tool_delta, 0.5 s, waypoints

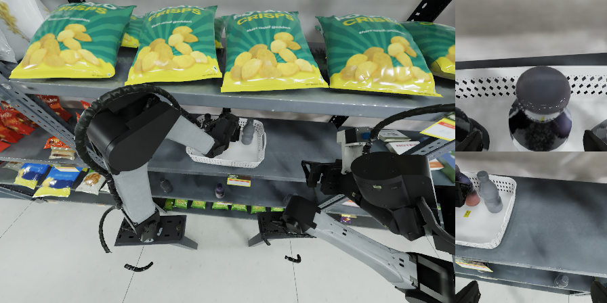R 260 328 204, -5 55 84, 100 0 6, 93. L 6 473 485, 11 44 89, 99 1 -13, 82. Camera 561, 2 81 59, 100 -2 0

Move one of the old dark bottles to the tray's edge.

L500506533496500502499
